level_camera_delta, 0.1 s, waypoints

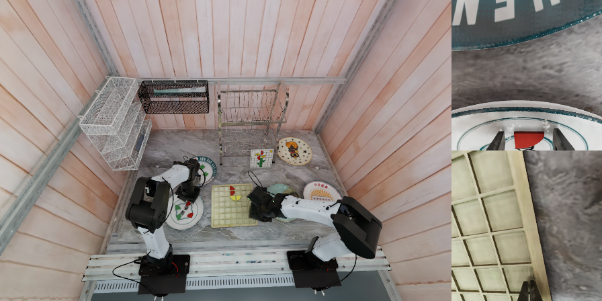R 146 875 302, -22 96 18, 95 25 -17, 1. L -172 873 368, -5 99 -13, 95 0 -32, 39. Camera 892, 1 78 62, 100 -1 0

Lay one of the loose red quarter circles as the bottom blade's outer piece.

R506509496498499497501 L502500499499500500475
